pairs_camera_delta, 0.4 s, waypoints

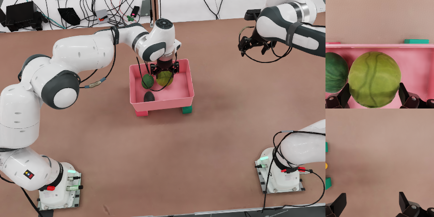R 401 -242 992, 2 45 89, 100 -9 2, 89. L 11 -167 1170, 2 45 89, 100 -8 2, 81. Camera 1115, -2 -45 -89

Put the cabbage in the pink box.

R: position x=+0 y=+0 z=+0 grip=-1 | L: position x=-3 y=+2 z=-7 rotation rx=+0.1 ry=+0.0 rz=+0.1 grip=-39
